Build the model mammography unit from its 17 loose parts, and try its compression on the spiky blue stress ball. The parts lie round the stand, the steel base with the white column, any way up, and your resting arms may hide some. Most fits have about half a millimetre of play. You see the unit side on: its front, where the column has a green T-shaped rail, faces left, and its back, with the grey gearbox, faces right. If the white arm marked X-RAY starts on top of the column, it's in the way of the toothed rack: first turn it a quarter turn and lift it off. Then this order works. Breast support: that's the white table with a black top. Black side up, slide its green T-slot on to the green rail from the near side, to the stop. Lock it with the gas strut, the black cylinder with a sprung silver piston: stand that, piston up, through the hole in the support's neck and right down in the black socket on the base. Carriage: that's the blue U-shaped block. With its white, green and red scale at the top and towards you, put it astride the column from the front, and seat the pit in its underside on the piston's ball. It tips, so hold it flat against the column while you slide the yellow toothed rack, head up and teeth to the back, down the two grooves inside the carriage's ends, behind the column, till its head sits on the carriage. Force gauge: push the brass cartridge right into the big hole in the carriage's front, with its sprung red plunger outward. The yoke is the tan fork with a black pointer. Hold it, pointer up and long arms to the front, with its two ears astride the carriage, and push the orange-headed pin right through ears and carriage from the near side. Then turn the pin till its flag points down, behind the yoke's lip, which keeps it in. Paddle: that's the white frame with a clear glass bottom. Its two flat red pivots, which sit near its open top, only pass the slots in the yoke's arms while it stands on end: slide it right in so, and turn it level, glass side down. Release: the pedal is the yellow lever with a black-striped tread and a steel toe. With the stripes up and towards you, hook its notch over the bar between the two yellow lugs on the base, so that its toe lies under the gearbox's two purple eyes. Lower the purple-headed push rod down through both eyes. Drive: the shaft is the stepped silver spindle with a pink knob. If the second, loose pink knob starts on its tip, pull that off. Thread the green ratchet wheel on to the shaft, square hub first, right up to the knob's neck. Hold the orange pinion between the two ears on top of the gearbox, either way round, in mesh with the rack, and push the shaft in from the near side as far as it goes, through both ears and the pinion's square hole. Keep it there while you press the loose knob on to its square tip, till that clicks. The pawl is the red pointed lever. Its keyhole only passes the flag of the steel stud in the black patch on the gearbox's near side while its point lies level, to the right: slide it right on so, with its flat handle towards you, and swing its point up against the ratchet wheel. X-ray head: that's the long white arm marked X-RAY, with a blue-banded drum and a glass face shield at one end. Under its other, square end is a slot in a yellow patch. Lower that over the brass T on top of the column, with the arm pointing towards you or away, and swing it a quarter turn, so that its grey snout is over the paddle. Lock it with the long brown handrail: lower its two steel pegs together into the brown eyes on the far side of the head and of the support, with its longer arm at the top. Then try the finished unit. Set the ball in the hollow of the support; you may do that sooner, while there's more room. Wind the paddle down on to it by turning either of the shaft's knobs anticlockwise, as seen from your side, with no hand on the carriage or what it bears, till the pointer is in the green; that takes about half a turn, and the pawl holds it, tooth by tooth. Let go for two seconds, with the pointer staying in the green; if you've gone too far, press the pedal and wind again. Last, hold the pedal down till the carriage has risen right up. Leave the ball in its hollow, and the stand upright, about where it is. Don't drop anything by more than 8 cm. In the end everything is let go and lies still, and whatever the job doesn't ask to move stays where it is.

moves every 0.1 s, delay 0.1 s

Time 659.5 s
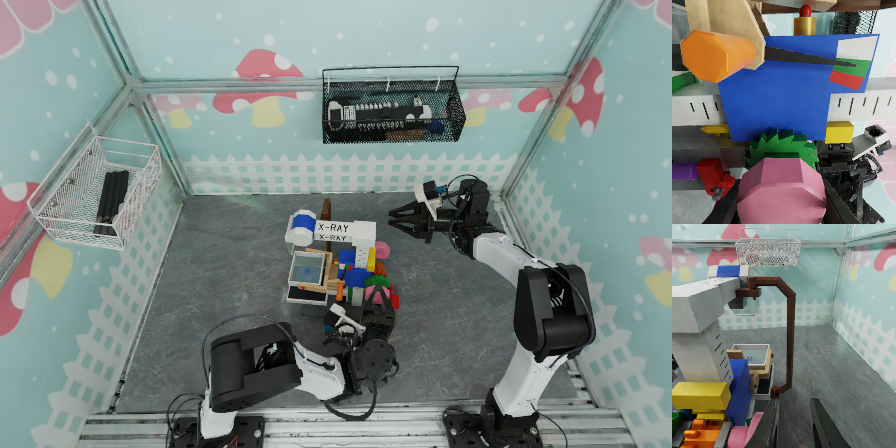C550 R531657385401507510510500600025 L522680347510502599503400501054

hold
L500500501500500501518
L500500501500500501518
L500500501500500502516
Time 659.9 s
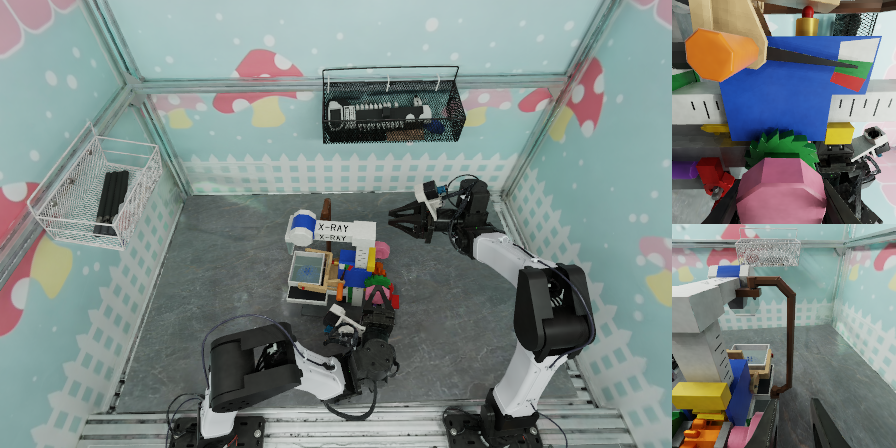C550 R531657385401507510510500600025 L522679347510502600501400502062

L500502498500501505500
L501502497500501506500
L501502497501501505500
L501501497501501505500
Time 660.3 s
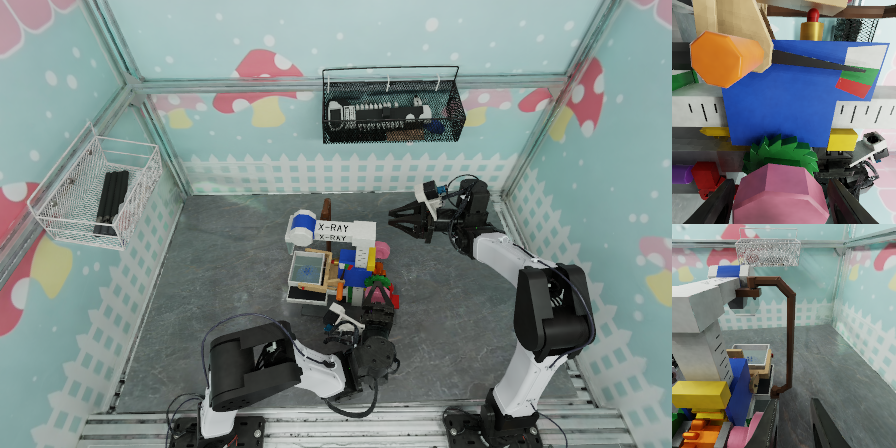C550 R531657385401507510510500600025 L522679348509502600500400502071

L500501498501501503500
hold
L499501499
L499502499
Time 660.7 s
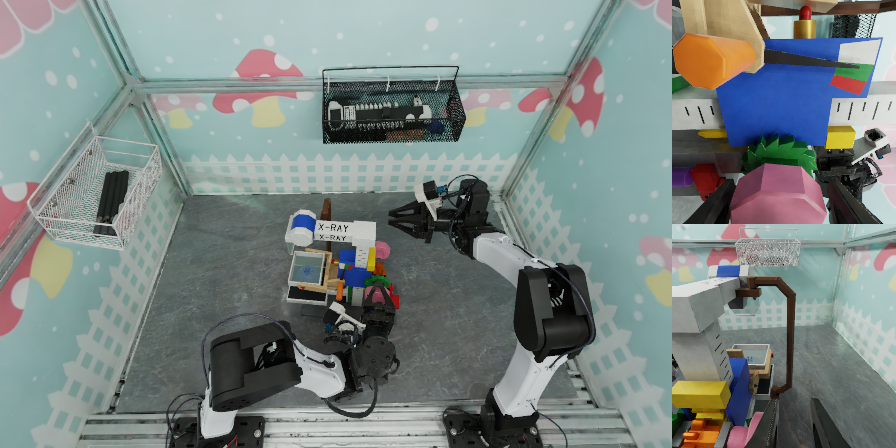C550 R531657385401507510510500600025 L522679348509501600503400501071

L499502499
L499502500
hold
hold
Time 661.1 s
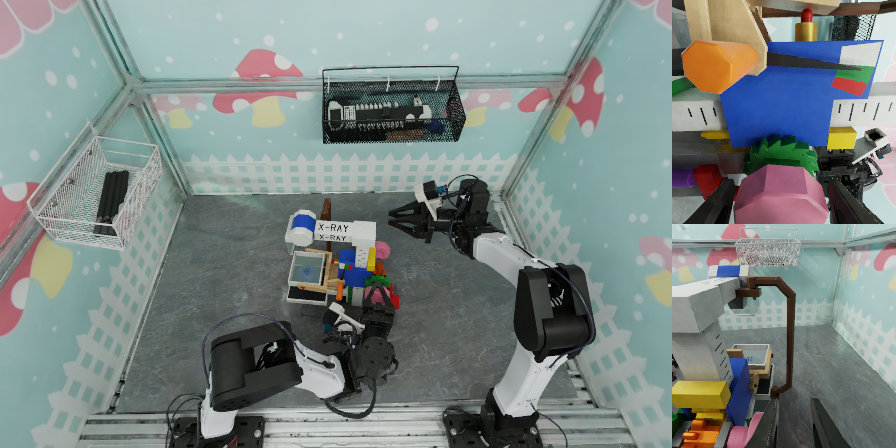C550 R531657385401507510510500600025 L522679348509501600503400501071

L500500490
L499500483
L499500479
L497498484
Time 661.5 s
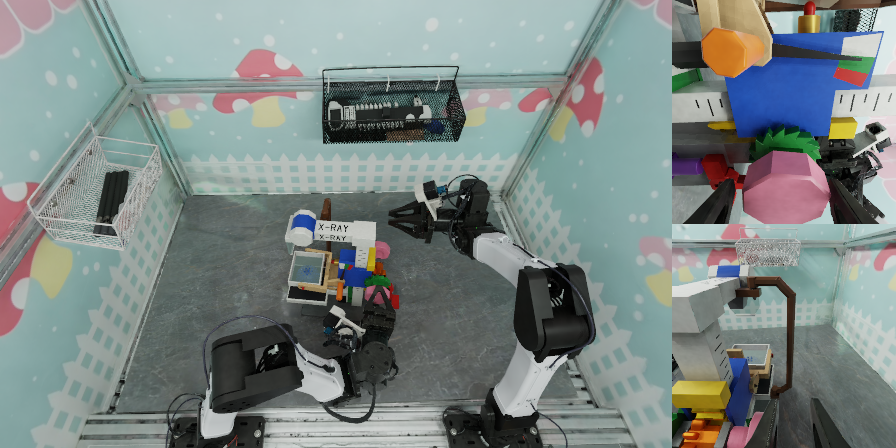C550 R531657385401507510510500600025 L523680345512502599504400501071

L494496489
L492495491500497499500
L493495490500497499500
L493493490500497498500
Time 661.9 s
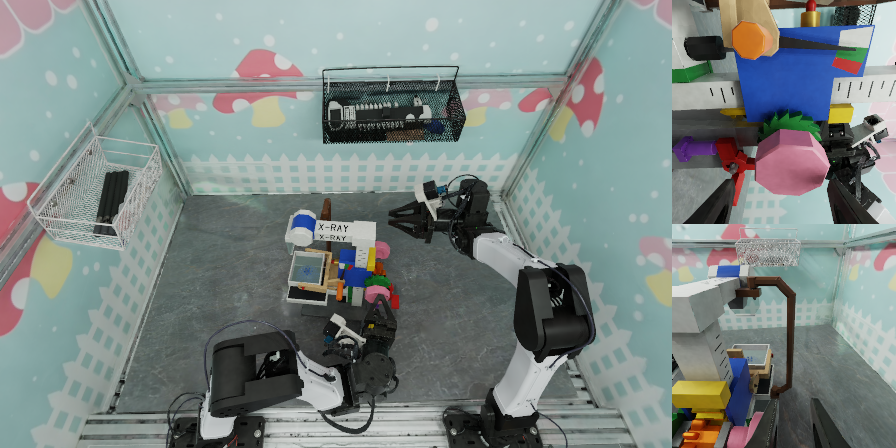C550 R531657385401507510510500600025 L523682341513502599505400501071

L494492490500497498500
L493491491500497497500
L493491491500497497500
L493490494500497497500
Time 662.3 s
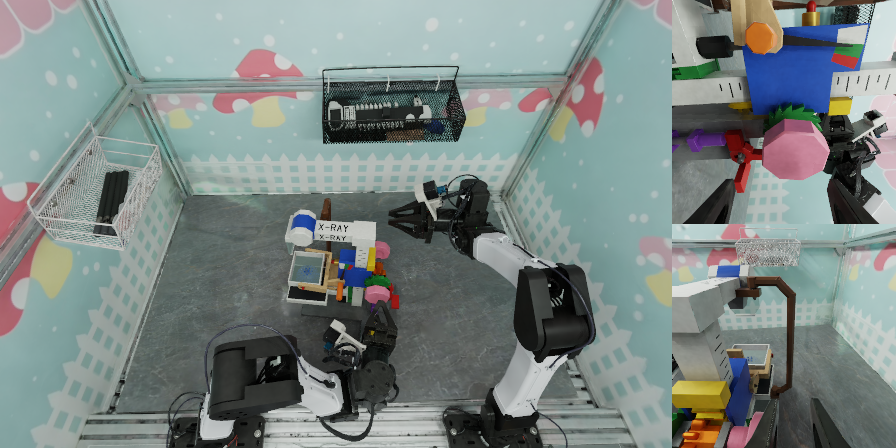C550 R531657385401507510510500600025 L523682337513502599506400501071

L493489497500497497500
L494489499501497496500
L494490500500498497500
L494490500500498497500
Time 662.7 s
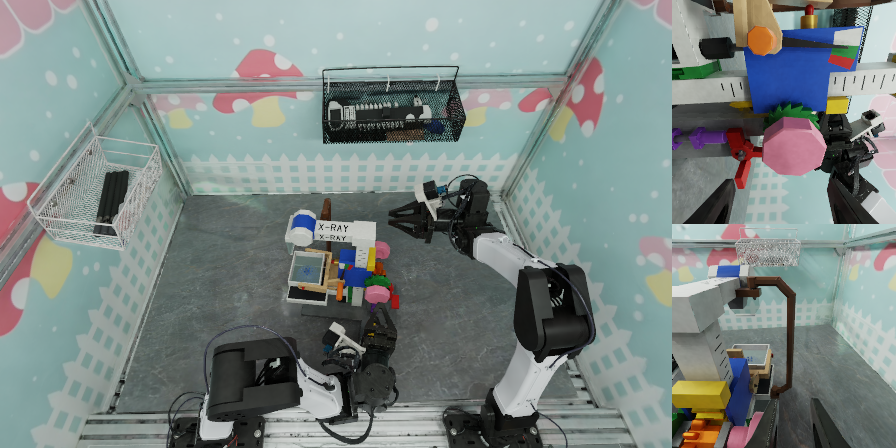C550 R531657385401507510510500600025 L522682336512502599506400501071

L495491500500498498500
L496492500500498498500
L498496500
hold
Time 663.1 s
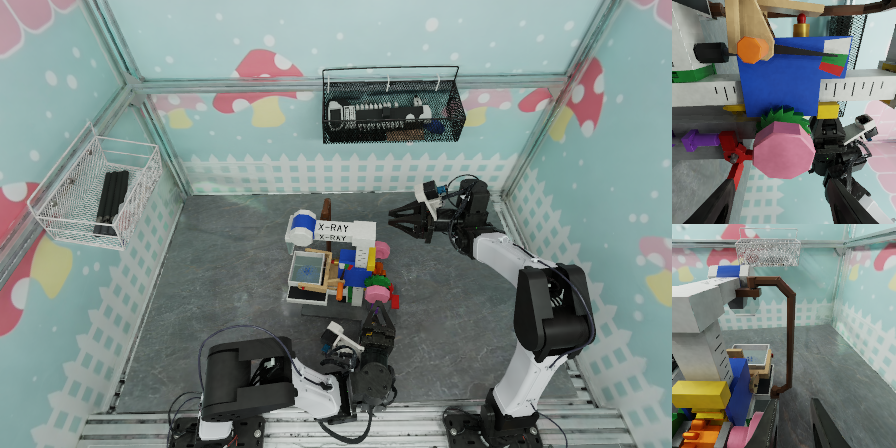C550 R531657385401507510510500600025 L521680336511501599504400501071

hold
hold
hold
hold
